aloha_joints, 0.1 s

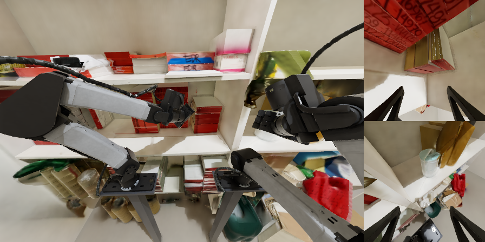R joints 14 7 52 -88 42 35, 61 -330 232, 68 -51 -52, -62 -78 -5, 93. L joints -54 65 34 4 -20 -68, 259 -24 181, 77 -47 -42, 3 -64 77, 79. Camera -242 12 443, 86 -1 -50, -2 -100 -2
[-0.935, 1.141, 0.600, 0.076, -0.348, -1.188, 0.85, 0.242, 0.129, 0.906, -1.536, 0.726, 0.614, 1.00]

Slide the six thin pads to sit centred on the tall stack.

[-0.920, 1.145, 0.608, 0.045, -0.382, -1.205, 0.86, 0.242, 0.129, 0.906, -1.536, 0.726, 0.614, 1.00]
